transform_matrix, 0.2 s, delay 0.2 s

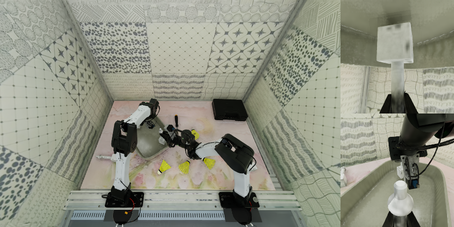R 333 112 134, 49 86 -13, 87 -49 0, 15. L 464 307 111, 28 71 -64, -94 34 -3, 15. Camera -108 56 863, 64 1 -77, 0 -100 -1
right matrix: 0.062 0.870 0.488 0.333 0.111 -0.492 0.863 0.112 0.992 0.001 -0.128 0.134; gripper: 0.015
left matrix: -0.194 -0.941 0.279 0.464 -0.613 0.338 0.714 0.307 -0.766 -0.033 -0.642 0.111; gripper: 0.015

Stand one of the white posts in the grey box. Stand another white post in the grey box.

right matrix: 0.031 0.865 0.501 0.332 0.052 -0.502 0.863 0.112 0.998 0.000 -0.060 0.121; gripper: 0.000
left matrix: -0.194 -0.939 0.283 0.461 -0.562 0.343 0.753 0.314 -0.804 -0.013 -0.594 0.104; gripper: 0.000
